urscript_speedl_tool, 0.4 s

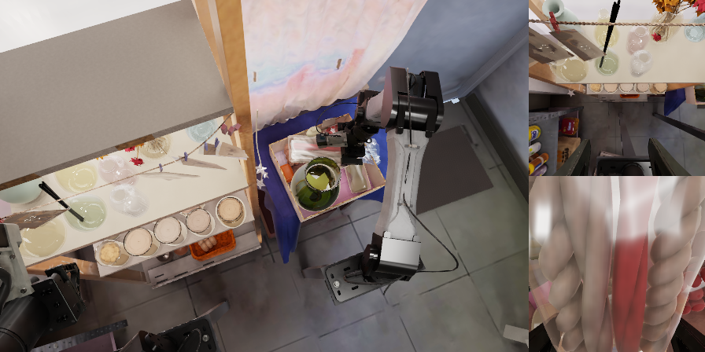R 262 1029 392, -17 99 -3, -2 2 100, 92. L -290 496 -2, -18 85 49, 94 -1 35, 54. Camera 751, 1 96 28, 100 -1 0

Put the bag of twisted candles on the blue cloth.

speedl(in_tool([0.001, 0.004, -0.060, -0.01, 0.00, 0.00]), a=5) # right
rq_move(41) # right
speedl(in_tool([0.000, 0.000, 0.000, 0.00, 0.00, 0.00]), a=5) # left
rq_move(103) # left
